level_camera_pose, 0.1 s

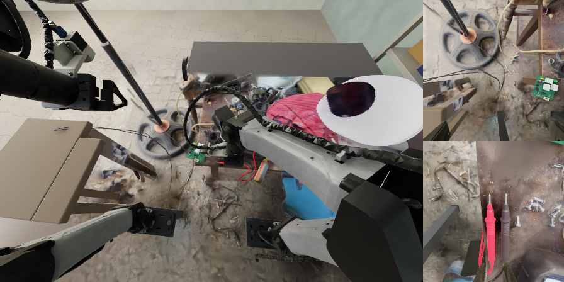R 61 512 169, -1 100 1, 11 -1 99, 16. L -276 255 237, 4 88 48, 100 -1 -7, 93. Camera 574, -3 90 44, 100 3 0
R515628292499600501511499599016 L431564309504588548600499493093

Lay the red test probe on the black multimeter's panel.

R516628291501600499510501599016
